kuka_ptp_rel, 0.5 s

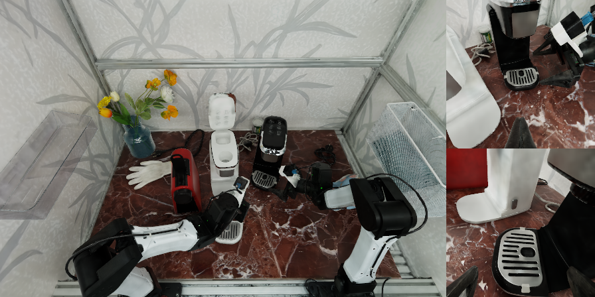R joints 4 108 40 36 -49 -37, 396 -152 68, 51 78 -36, 86 -47 19, 95. L joints -53 84 37 22 -19 -8, 283 -2 149, 76 -52 -39, -57 -82 -1, 0. Camera -108 63 861, 65 1 -76, 0 -100 -1

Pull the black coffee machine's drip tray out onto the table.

R: PTP_REL {A1 -0.04, A2 0.24, A3 0.02, A4 0.43, A5 -0.37, A6 -0.39}
R: GRIP(96.3)
